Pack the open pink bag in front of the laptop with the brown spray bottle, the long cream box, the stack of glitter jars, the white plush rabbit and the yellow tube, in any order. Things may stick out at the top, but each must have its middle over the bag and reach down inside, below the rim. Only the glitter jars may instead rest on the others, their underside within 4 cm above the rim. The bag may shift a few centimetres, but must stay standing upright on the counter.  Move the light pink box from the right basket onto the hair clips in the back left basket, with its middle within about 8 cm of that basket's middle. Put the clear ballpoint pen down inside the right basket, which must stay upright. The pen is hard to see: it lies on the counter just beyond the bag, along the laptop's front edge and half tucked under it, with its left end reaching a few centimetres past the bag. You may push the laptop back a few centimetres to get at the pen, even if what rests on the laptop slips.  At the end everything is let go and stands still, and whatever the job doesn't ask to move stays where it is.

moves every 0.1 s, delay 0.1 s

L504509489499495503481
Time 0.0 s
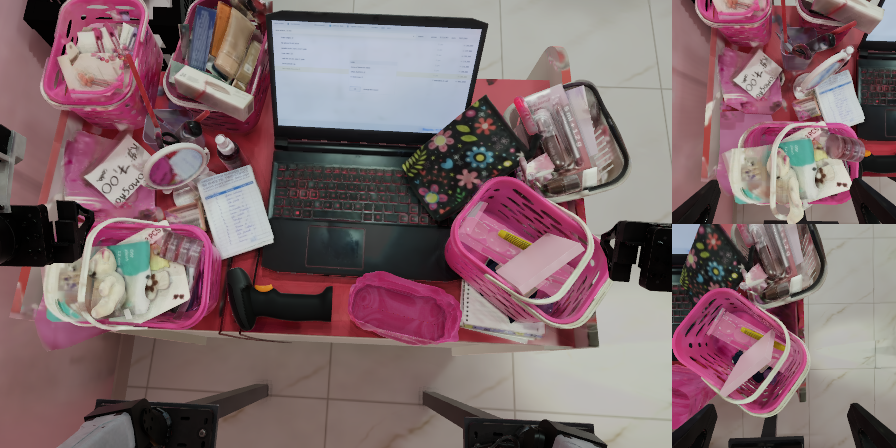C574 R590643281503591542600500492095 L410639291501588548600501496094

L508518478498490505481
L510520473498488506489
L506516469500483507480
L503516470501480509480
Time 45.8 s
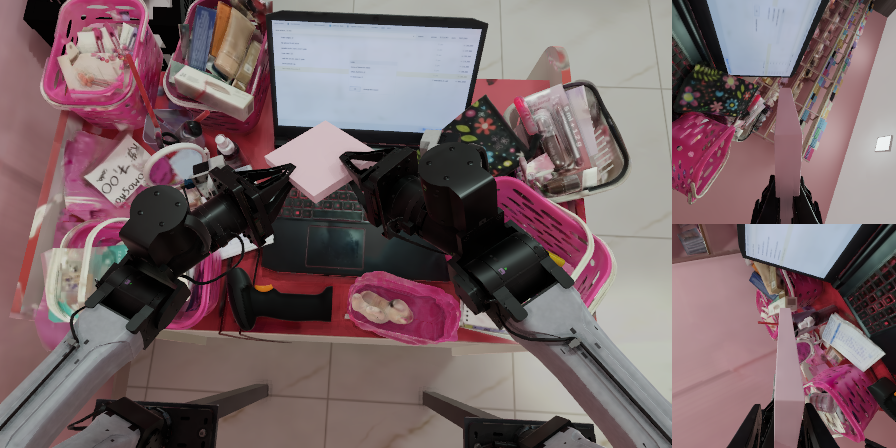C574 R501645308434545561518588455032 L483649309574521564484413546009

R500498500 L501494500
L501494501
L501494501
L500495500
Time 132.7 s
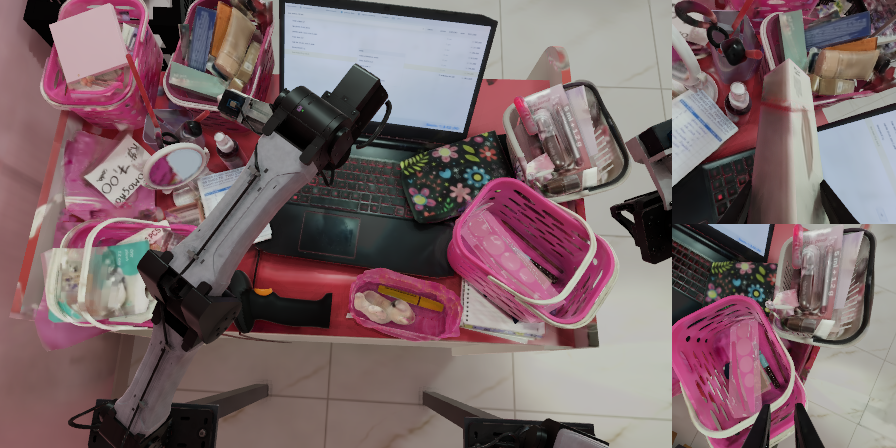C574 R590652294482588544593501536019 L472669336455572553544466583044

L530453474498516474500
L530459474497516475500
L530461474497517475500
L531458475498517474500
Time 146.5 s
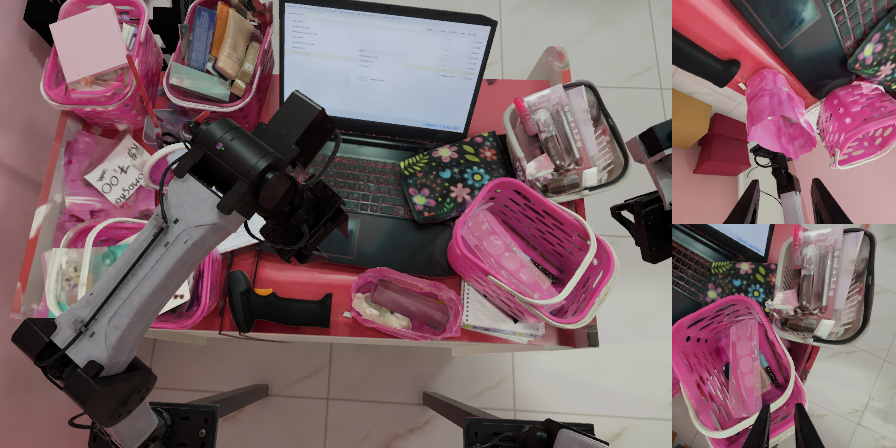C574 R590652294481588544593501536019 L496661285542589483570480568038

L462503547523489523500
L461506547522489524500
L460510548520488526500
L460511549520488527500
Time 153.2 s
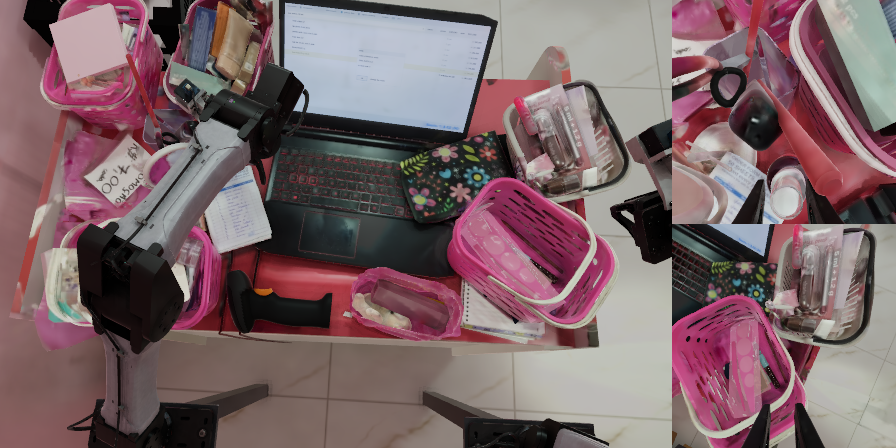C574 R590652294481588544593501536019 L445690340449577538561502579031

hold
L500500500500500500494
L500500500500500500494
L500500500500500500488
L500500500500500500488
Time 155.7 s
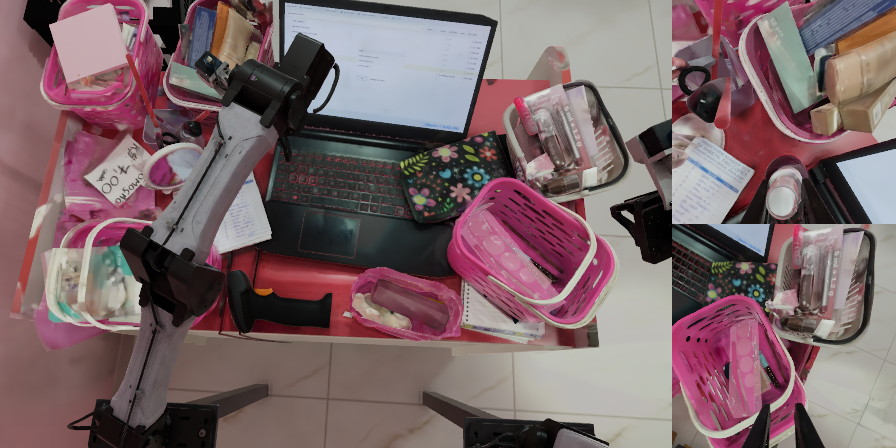C574 R590652294481588544593501536019 L458678346454577544563493578024

L523455474498519503500
L524467471493523504500
L525479469489525504500
L527484469489527504500
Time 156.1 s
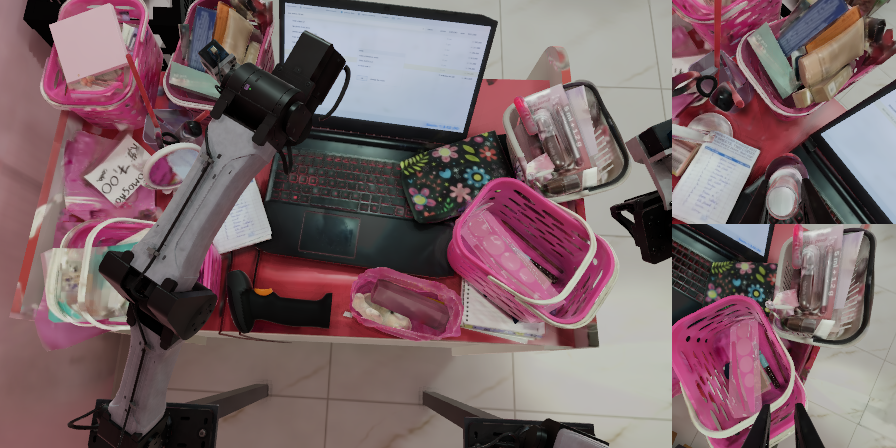C574 R590652294481588544593501536019 L465665339462577551575494566024

L529483469490527502500
L530480468492528501500
L532476469494528499500
L532477469495529498500
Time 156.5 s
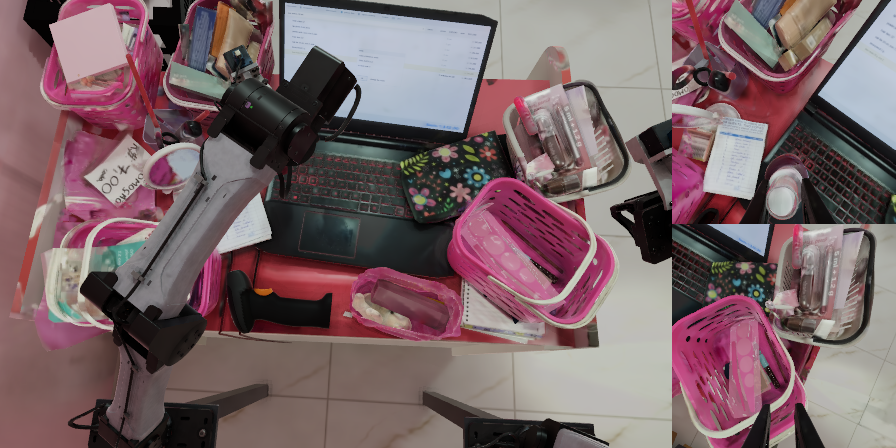C574 R590652294481588544593501536019 L471661329472583549589504545024

L533477470496529497500
L534478470497529497500
L535478470497529497500
L536480470498530496500
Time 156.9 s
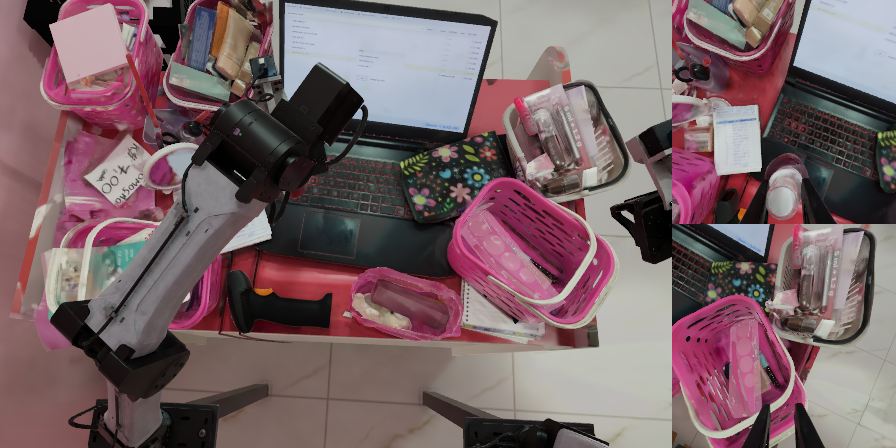C574 R590652294481588544593501536019 L479655318487586549598504519024

L536481470498530496500
L536483470498530497500
L538484472499530496500
L539487472500530497500
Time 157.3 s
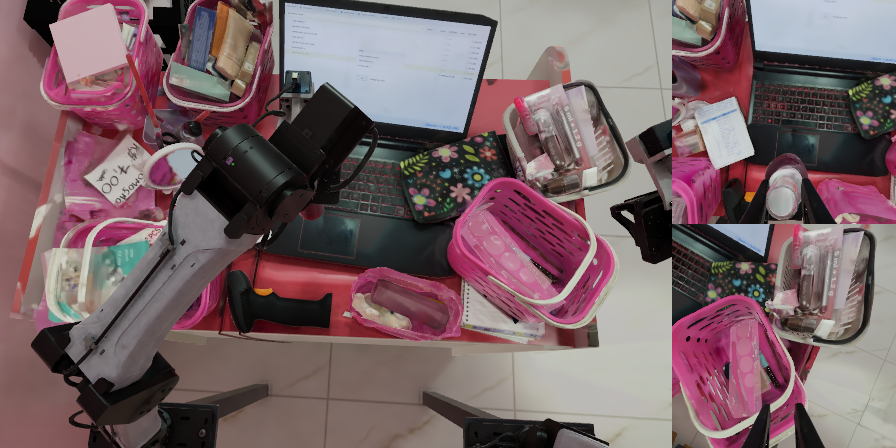C574 R590652294481588544593501536019 L487650309502589546600503491024

L539487473501530497500
L539488473502530496500
L540489474502530496500
L541491475502530496500
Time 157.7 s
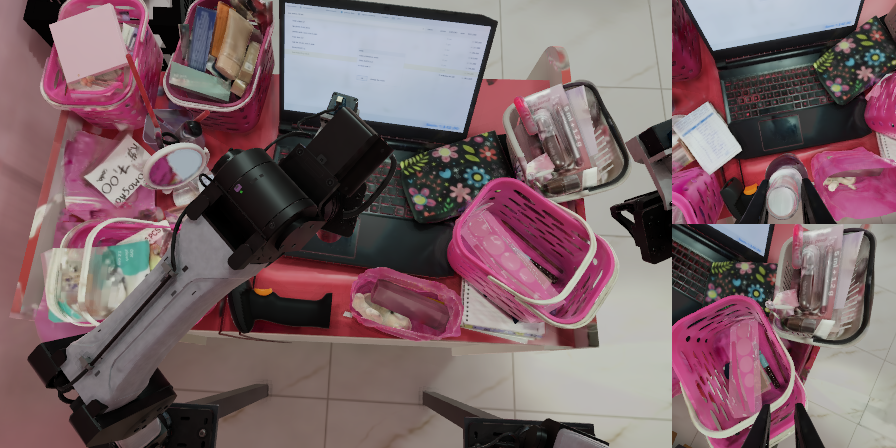C574 R590652294481588544593501536019 L496649300515590541593502463024

L542490475503530495500
L543489475503530495500
L543489475503531494500
L543488474503531494500
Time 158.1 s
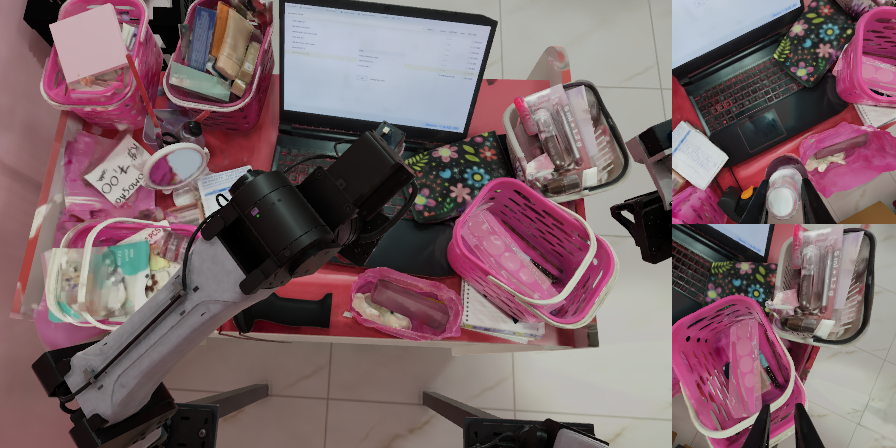C574 R590652294481588544593501536019 L505649292525590534579501439024

L545489475503531494500
L546489475502531494500
L547496475501531496500
L545504474500531498500
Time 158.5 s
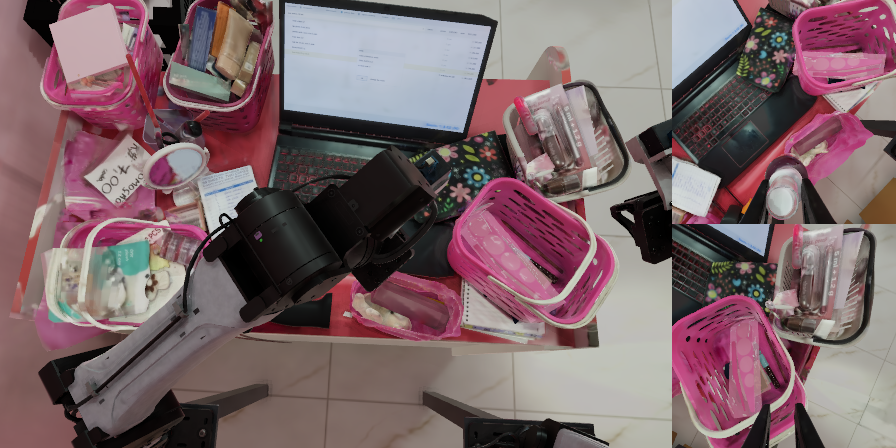C574 R590652294481588544593501536019 L514643285539588528559500419024

L543509471500531499500
L541508469501531497500
L541504469502530495500
L542502470503530493500
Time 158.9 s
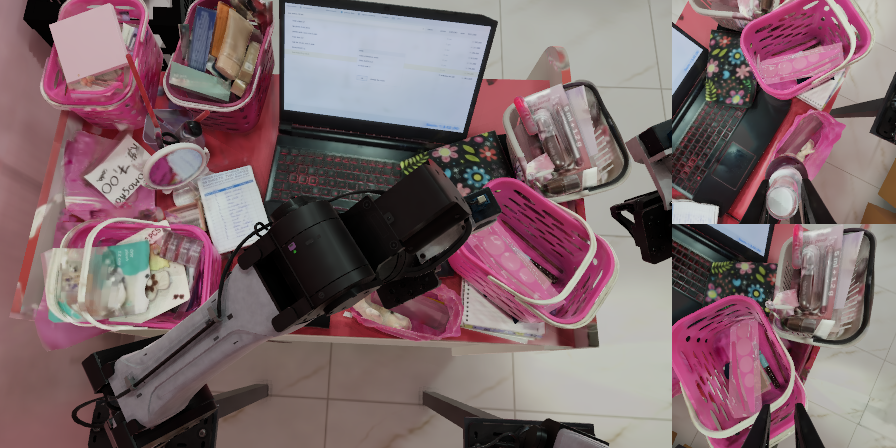C574 R590652294481588544593501536019 L523644277545588517535501406024

L546501472503530491500
L546503473504530491500
L544503474504528490500
L535505477502523492500
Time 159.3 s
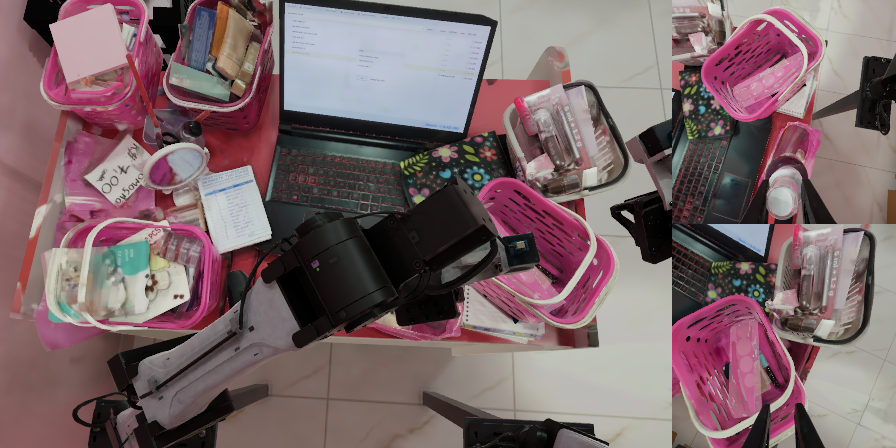C574 R590652294481588544593501536019 L532643270553585507509503400024

L529509483500517495500
L525511489500512496500
L523515492499509498500
L520518491498508500500
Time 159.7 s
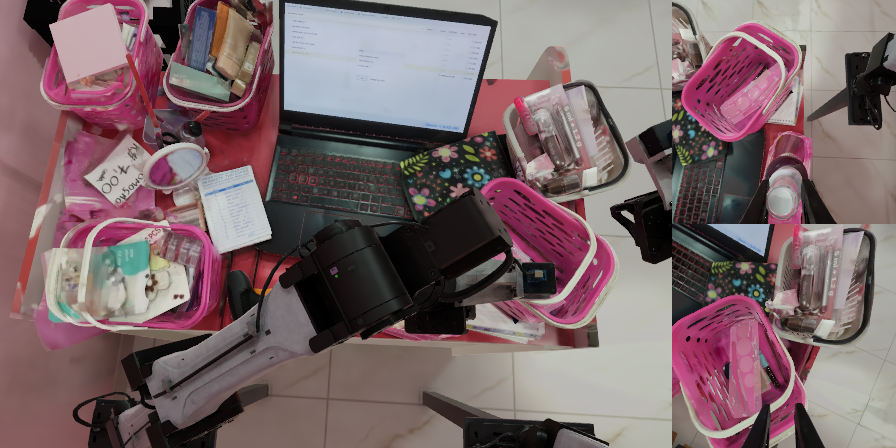C574 R590652294481588544593501536019 L536645267555583501495505400024

L520518491497507500500
L519518491497506500500
L517515491497506499500
L516513490497506499500
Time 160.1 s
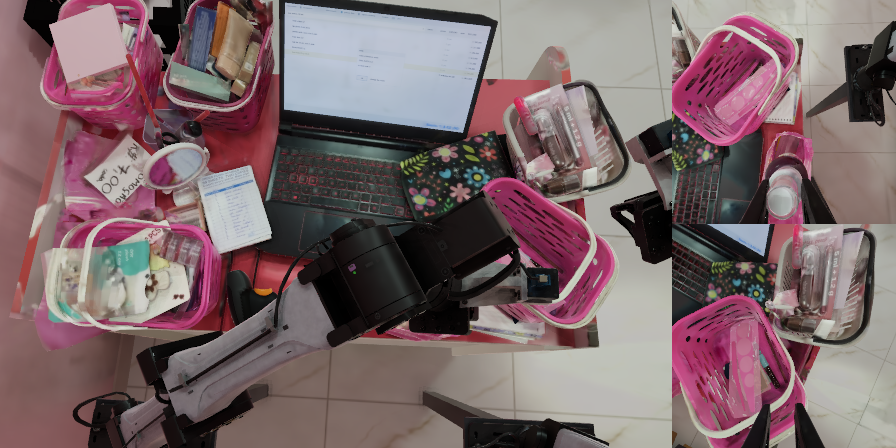C574 R590652294481588544593501536019 L537649266553585499492504400024

L516512490497505499500
L516507491498505497500
L516506491498504497500
L516507492498504497500
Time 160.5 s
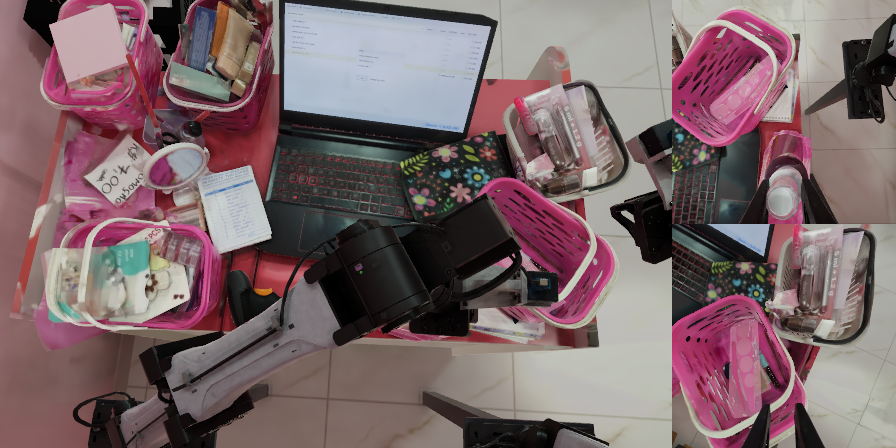C574 R590652294481588544593501536019 L537650266551586498491503401024

L516504493498504496500
L516501493498504496500
L514500494499503496500
L511501496499502497500
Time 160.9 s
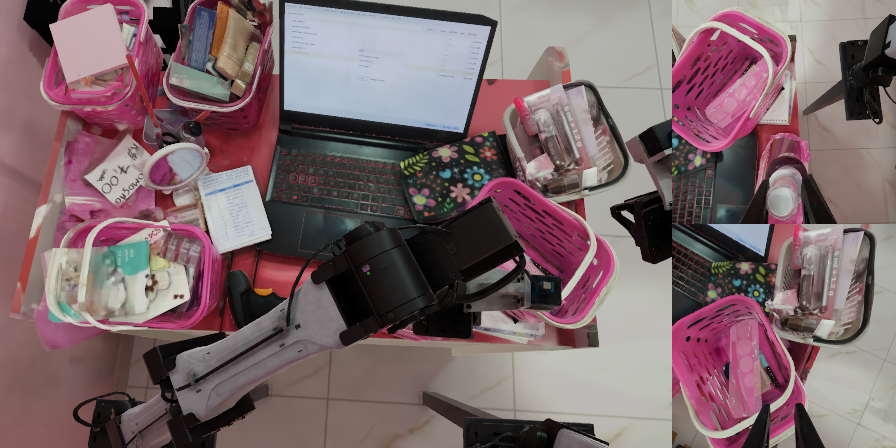C574 R590652294481588544593501536019 L539651264552585496489503401024

L504505498
L501505500
L500503502
L499496502
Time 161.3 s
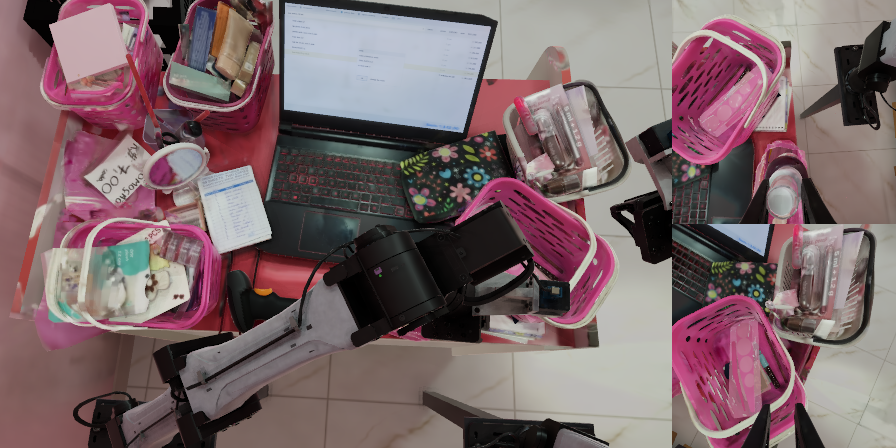C574 R590652294481588544593501536019 L542653263553585494487501401024

L498489501
L498491501
L497495500
L497492500
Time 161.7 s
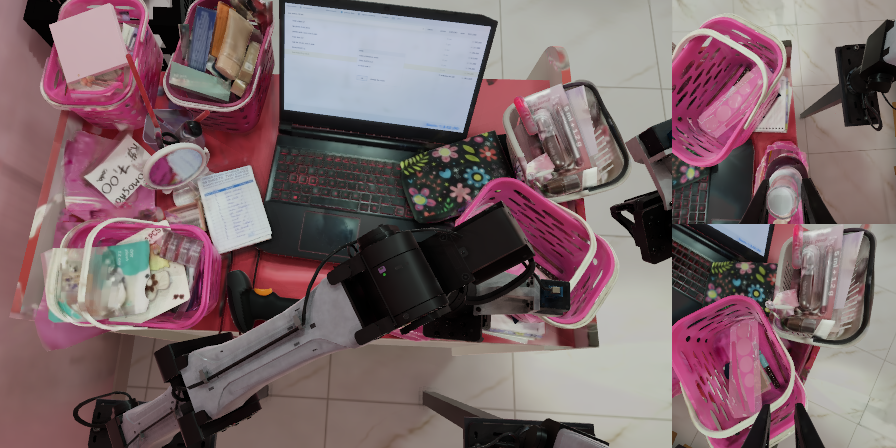C574 R590652294481588544593501536019 L542654264552585494487501401024

L497492499
L497492499
L497497499
L497498500
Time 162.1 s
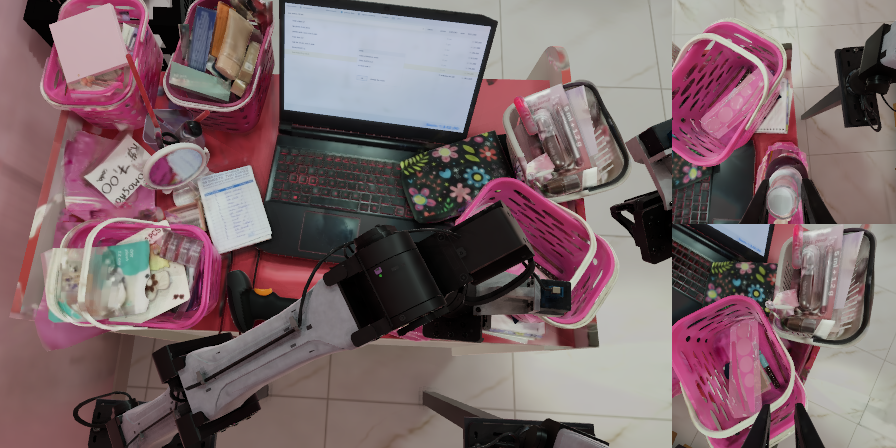C574 R590652294481588544593501536019 L542653263553584494487501401024

L498499499
hold
L500503500
L500503501
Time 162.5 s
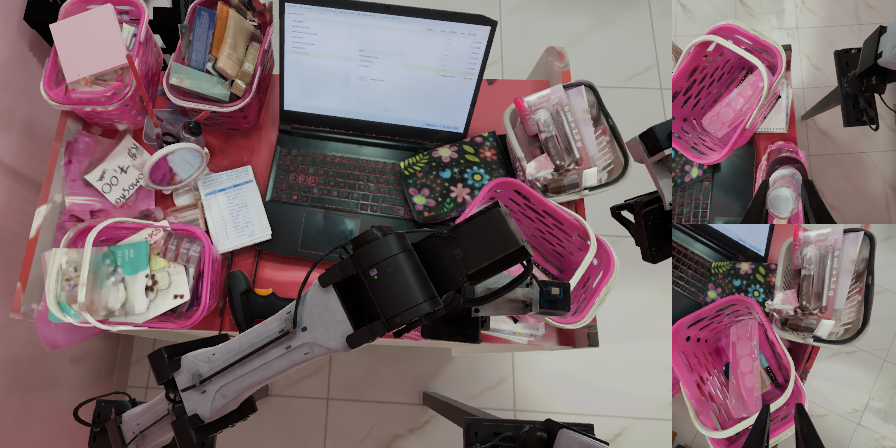C574 R590652294481588544593501536019 L542652263554584494487502401024

L500503501
L500503501
L500510501499500503500
L500517500498500505500
L500526500498500507500
L501535501498500508500
L501542502498500506500
L503532503
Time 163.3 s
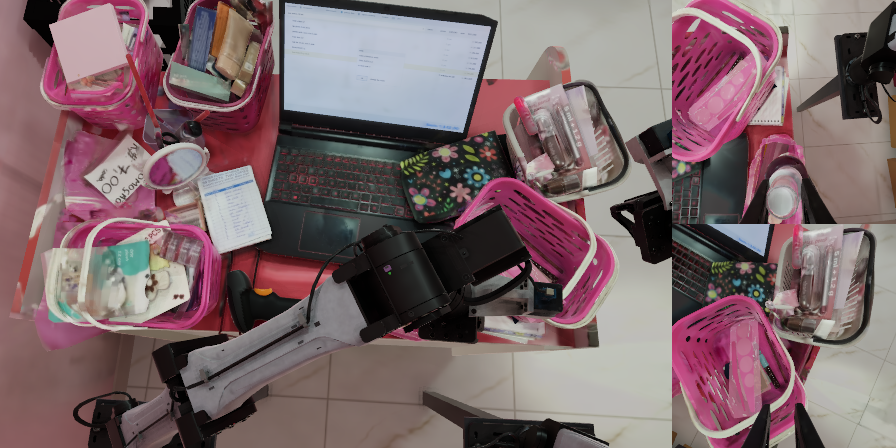C574 R590652294481588544593501536019 L540660263546588491487497401024

L506517504503500495500
L511498505504500492500
L511497505504500492500
L509501505503500494500
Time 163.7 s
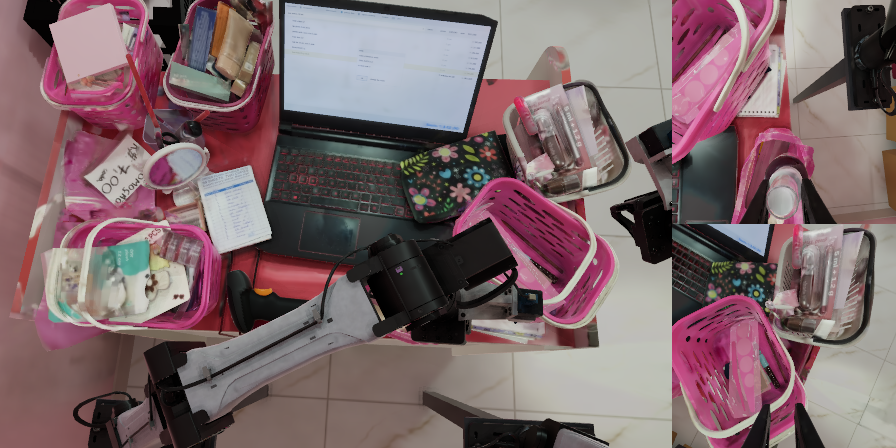C574 R590652294481588544593501536019 L539670262544589490487495401024

L505507503502500496500
L504507502502500497500
L505505502502500497500
L504503502502500497500
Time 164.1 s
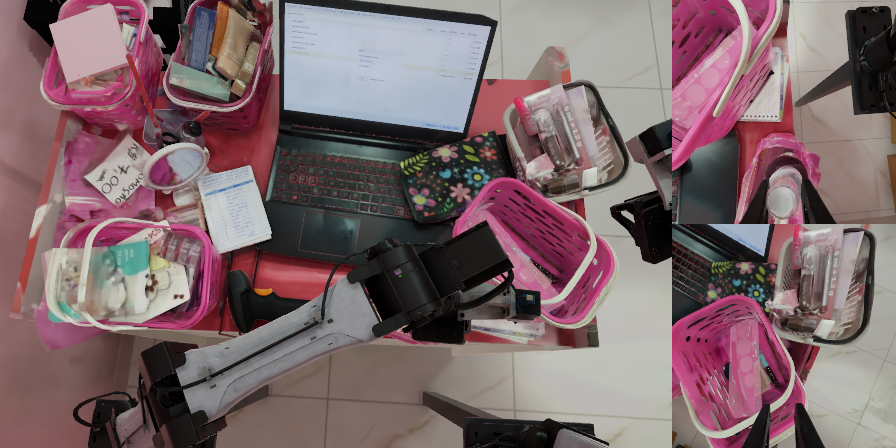C574 R590652294481588544593501536019 L540673263545589491487496401024

L504502502502500497500
L503502502502500497500
L503500502
L503498502
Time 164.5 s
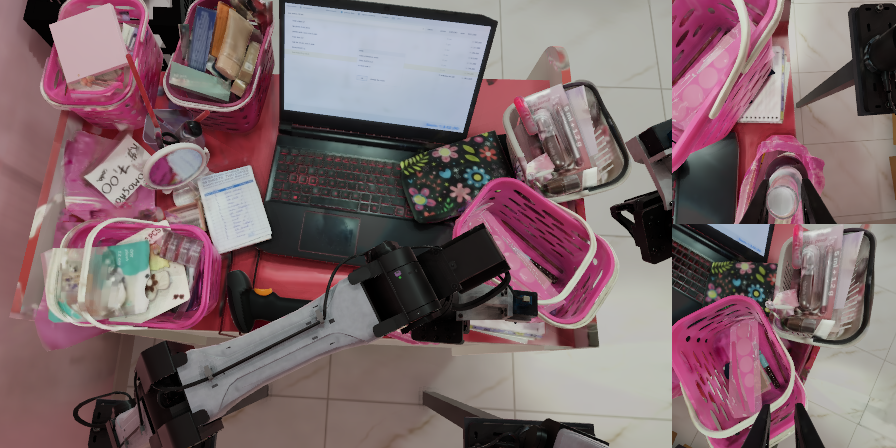C574 R590652294481588544593501536019 L540675263546589491487497401024

L503496502
L502495502
L501496501
L501496501
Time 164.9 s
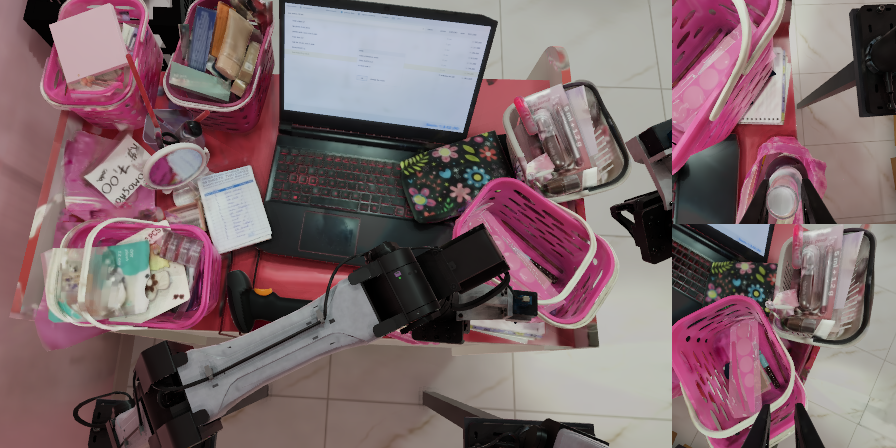C574 R590652294481588544593501536019 L540675263546588492487497401024

L501497501
L501498501
hold
hold
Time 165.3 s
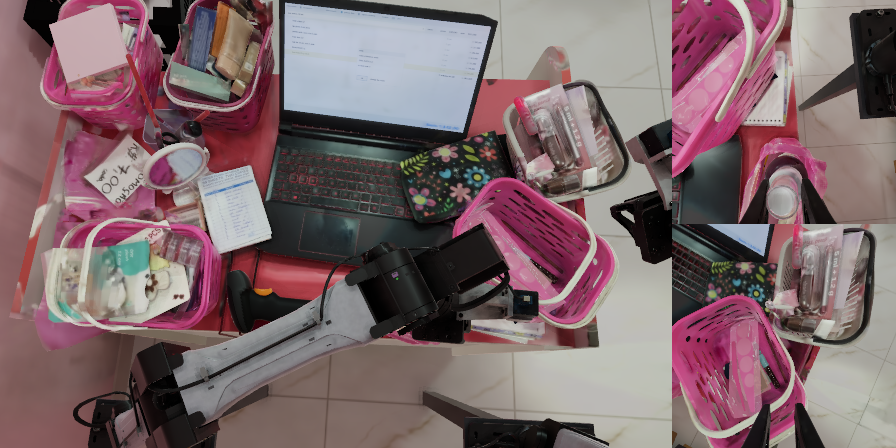C574 R590652294481588544593501536019 L541674263548588493487499401024

hold
L500504500
L500507500
L500509500
L501508500
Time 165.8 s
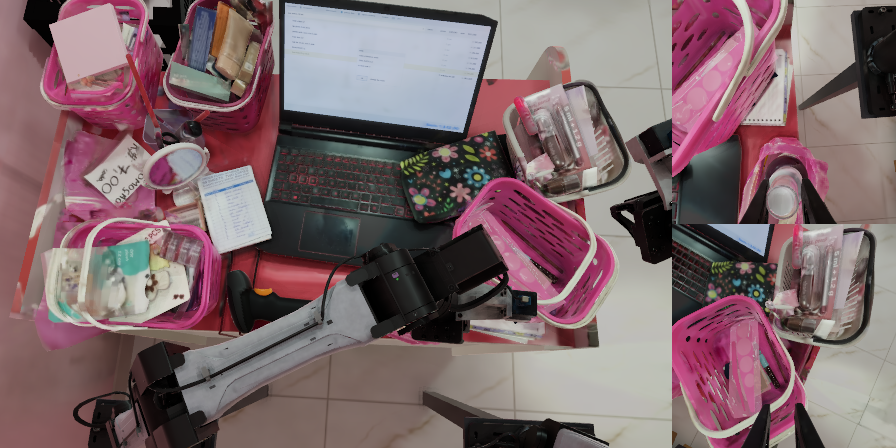C574 R590652294481588544593501536019 L540676263547588492487498401024

L501506500
L501505500
L501505500
L501506500
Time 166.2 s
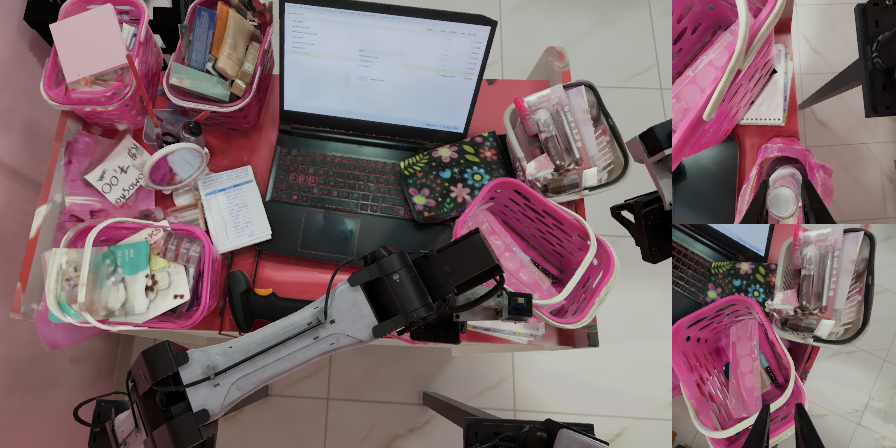C574 R590652294481588544593501536019 L540679263547588492487498401024

L501508500
L501510500
L501513500
L501515500
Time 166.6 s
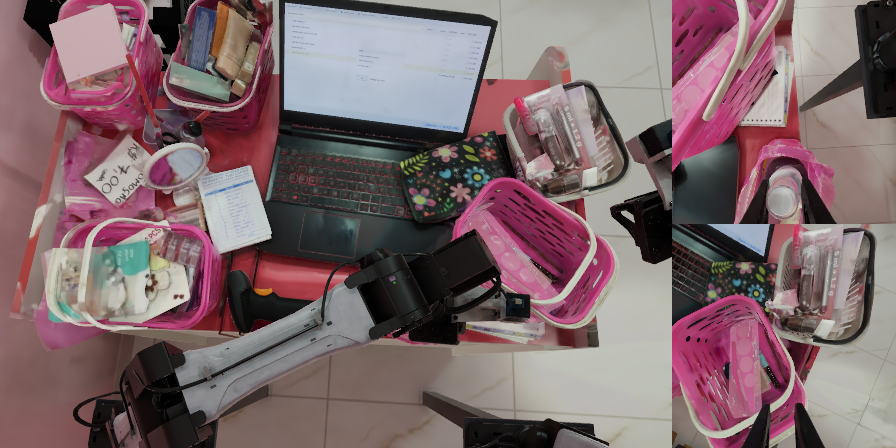C574 R590652294481588544593501536019 L540679263549587493487499401024

L500500500500500500500
hold
hold
hold
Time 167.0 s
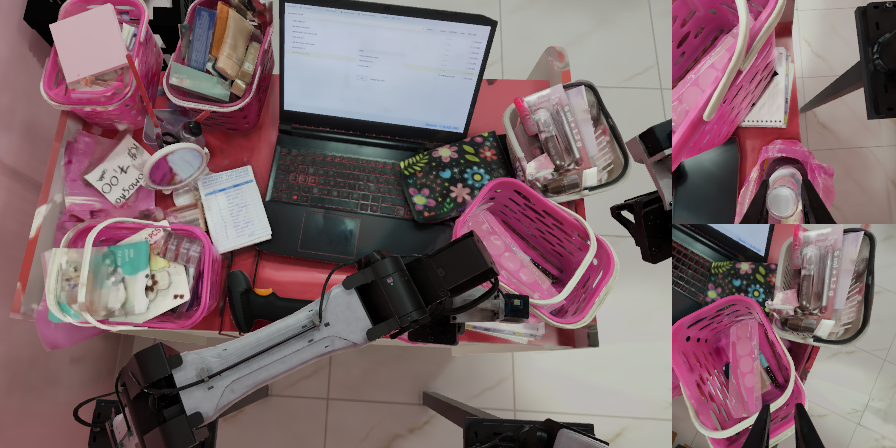C574 R590652294481588544593501536019 L540679263549587493487500401024

L500501500500500500514
L500501500500500500507
hold
hold
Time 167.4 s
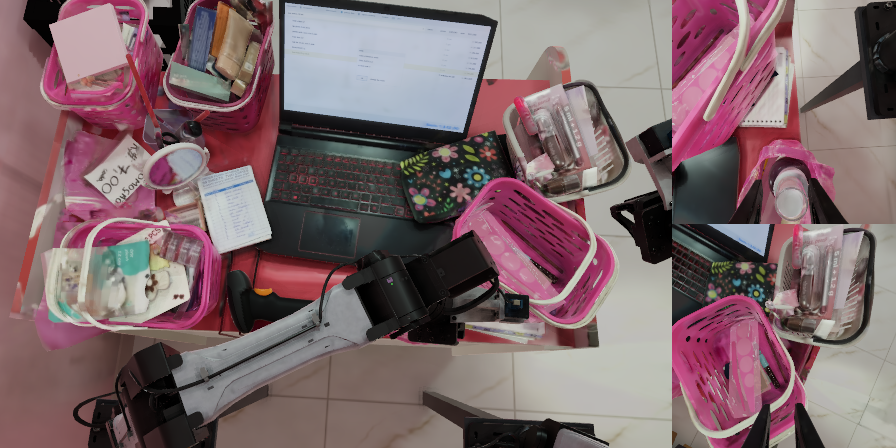C574 R590652294481588544593501536019 L540679263549587494487500401033

hold
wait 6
L500488500
L500476500
L498458500
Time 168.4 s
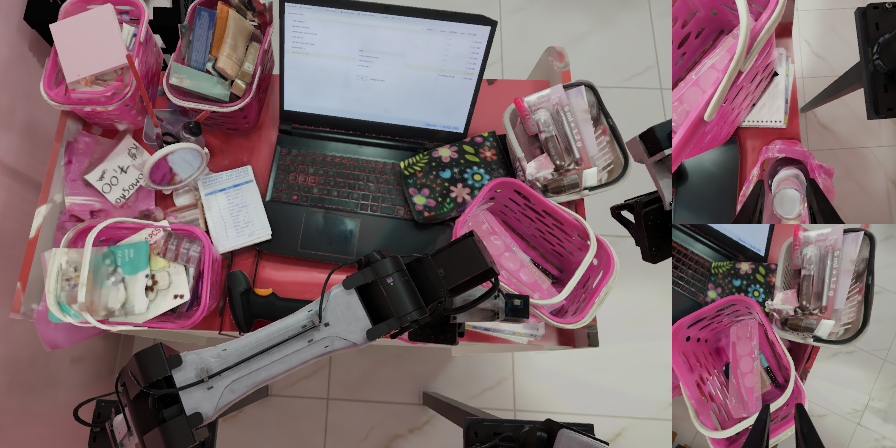C574 R590652294481588544593501536019 L541677263550586494487500401031

L496450500
L478470500499501507500
L462499501499502513500
L449524502498503518500
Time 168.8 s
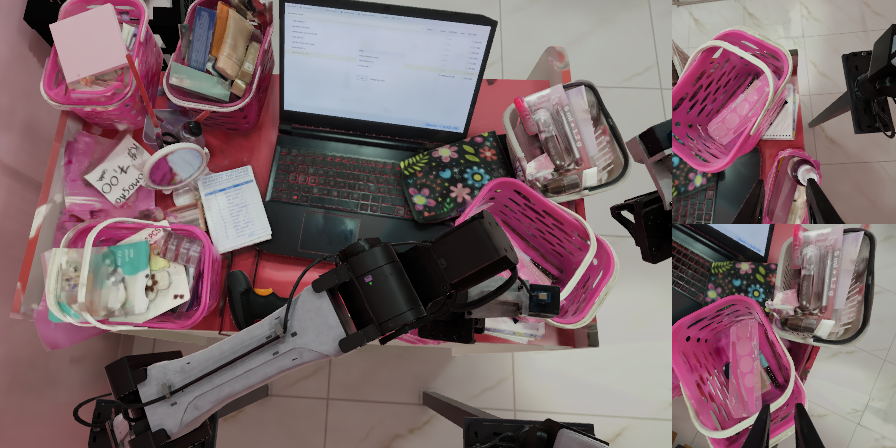C574 R590652294481588544593501536019 L542656264558582497486506401031

L442521507500503517508
L443506510504503512508
L445497509505504508505
L461498505504504506500
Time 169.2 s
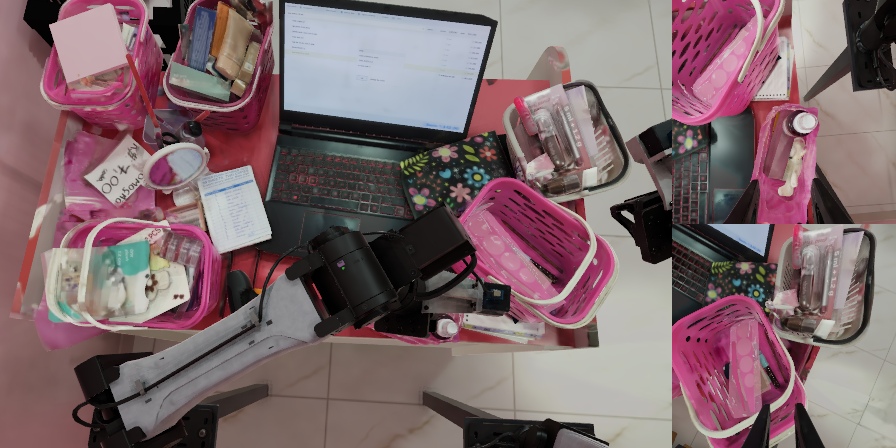C574 R590652294481588544593501536019 L526661266545589496484504401039

L462502506504504507505
L460507507503504508505
L451511508503504510500
L461507507502503508500
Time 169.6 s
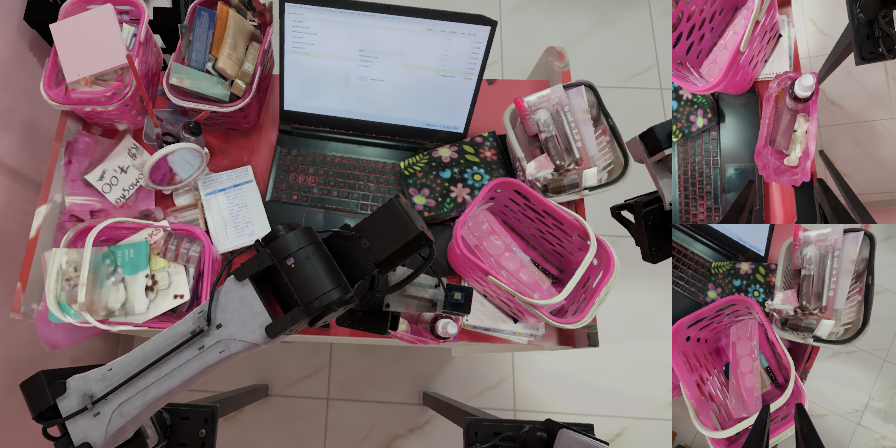C574 R590652294481588544593501536019 L515659268542591499480509402043

L461503506503504508500
L460504505503504508500
L451507505503504510500
L460507504502503509500
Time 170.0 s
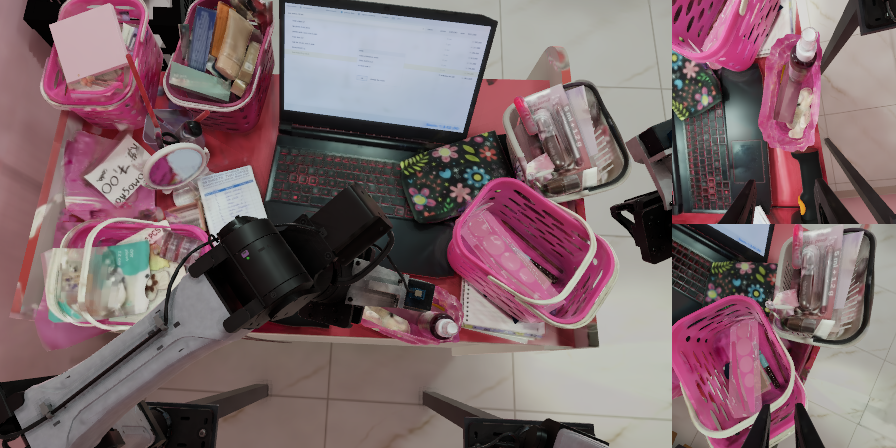C574 R590652294481588544593501536019 L504658271539592503477512404043

L460505504502504508509
L458506504502504509509
L450508505502504510505
L460507503501503509500
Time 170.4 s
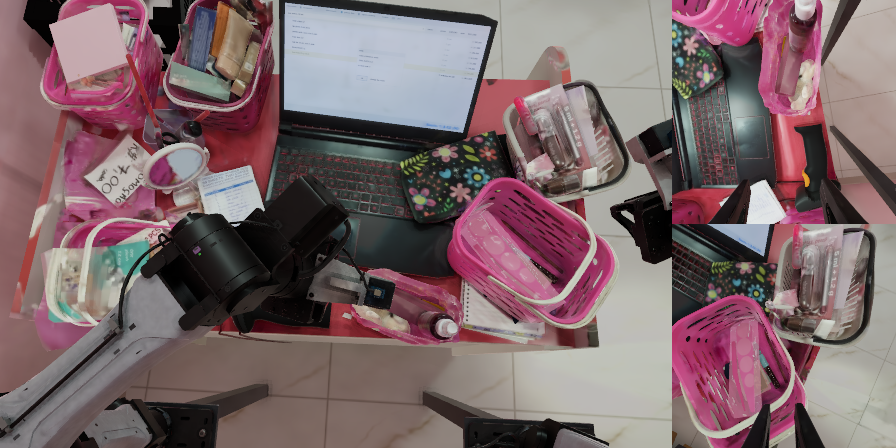C574 R590652294481588544593501536019 L492657273535594506474516405051

L461506502500504509500
L459508503499504509500
L451510505499504510500
L460509502498503509500
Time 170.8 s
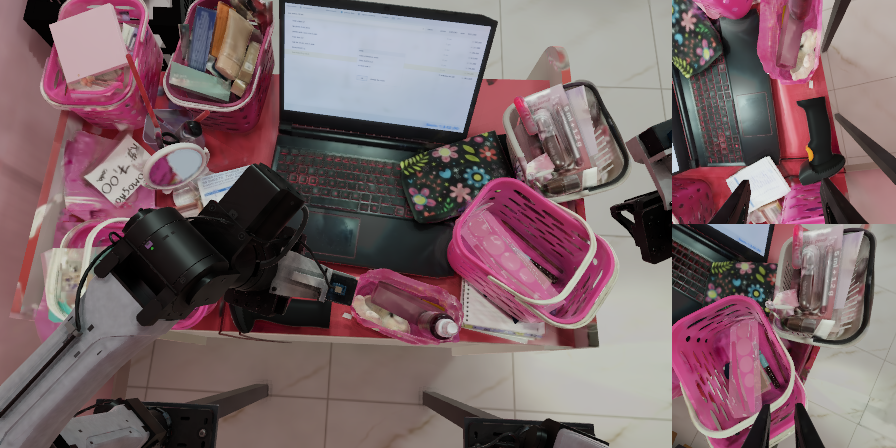C574 R590652294481588544593501536019 L481657276531595509471519406051

L461507501497503509506
L460509502496503510506
L451511505495501511500
L461510501495501509500
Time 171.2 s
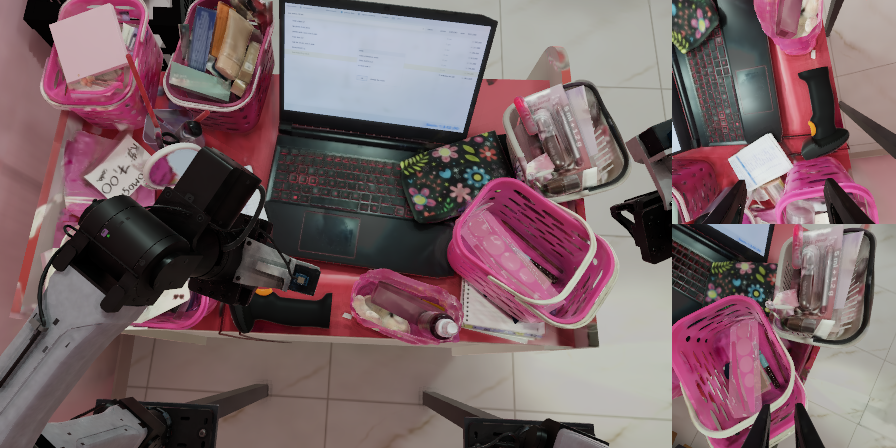C574 R590652294481588544593501536019 L470657280526596511470519407057

L462510500495502508500
L461510501496501508500
L453511505496499508500
L464510501496500507500
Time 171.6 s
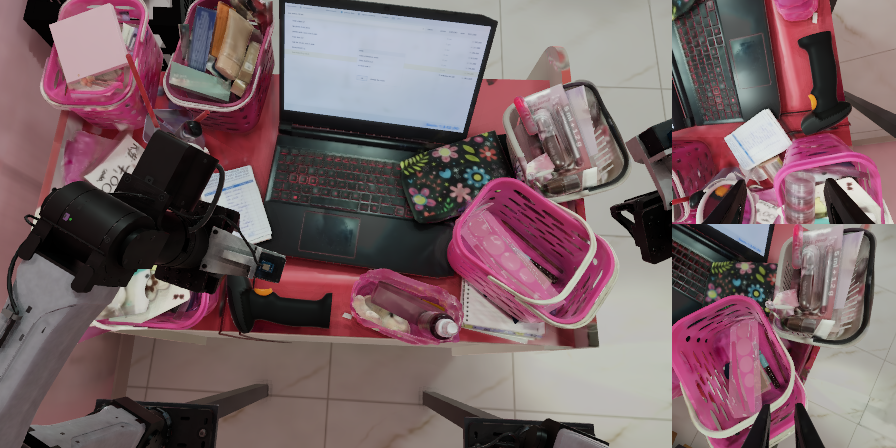C574 R590652294481588544593501536019 L458658284521597512470518406057

L465511501496500507500
L466512501495500507500
L462512503495499508500
L464511503495499507500
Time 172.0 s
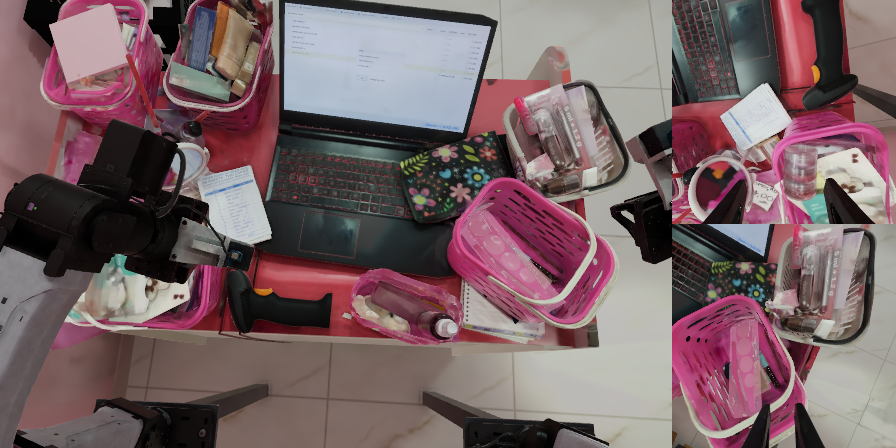C574 R590652294481588544593501536019 L448659287516598514472518406057

L478510498494501506500
L485516495491501505500
L489520494489501505500
L489523494487500505500
